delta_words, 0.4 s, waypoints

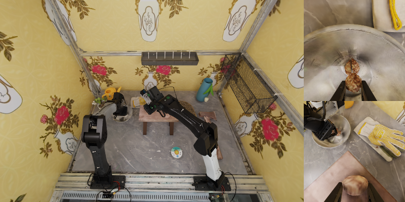R -42 675 498, -44 78 45, 73 1 69, 35. L -249 842 564, 3 94 35, 100 -2 -3, 21. Camera 890, -2 77 63, 100 2 0

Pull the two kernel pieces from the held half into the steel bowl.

R left 2 down 1 near 1 tipaway 0 close 6 L left 5 down 11 near 2 tipnear 1 ccw 1 tipleft 1 close 5
